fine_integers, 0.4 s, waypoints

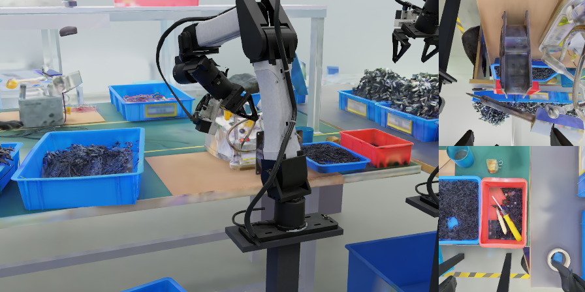R 277 -277 304, 46 1 -89, -1 -100 -2, 92. L 311 188 175, 5 -71 -71, 100 7 -1, 61. Camera -838 697 455, 90 -34 -28, -35 -94 0
27718,-27722,30372,-30331,286,-7465,9180,31077,18779,17460,16843,18189,-7077,6099

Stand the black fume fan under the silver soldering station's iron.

27721,-27720,30383,-30329,282,-7473,9180,31274,19229,17315,16940,18386,-7065,6120
